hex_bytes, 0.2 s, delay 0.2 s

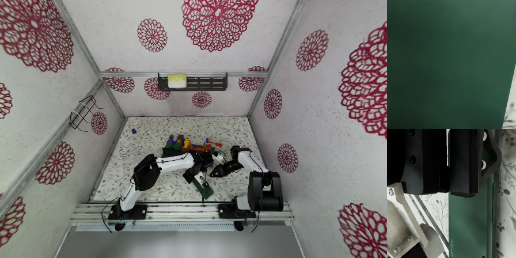R 116 773 291, -76 63 -16, 53 75 40, 40. L 7 859 314, -1 100 0, -80 0 -60, 86. Camera 887, 0 77 64, 100 0 0

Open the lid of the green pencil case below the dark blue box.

80080080080080080089E8057F87FD80080080000B
